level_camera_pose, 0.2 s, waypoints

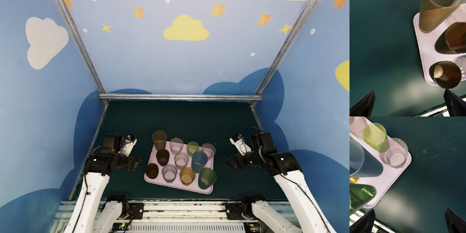R 307 683 312, -24 86 44, 87 -1 49, 96. L -204 706 311, 17 88 45, 93 0 -36, 97. Camera 879, 1 77 64, 100 -2 0
R577671328476586544587499549096 L449676328517588545593500464097

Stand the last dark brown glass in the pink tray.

R577671328476586544587499549097 L449675329517586547593502464098
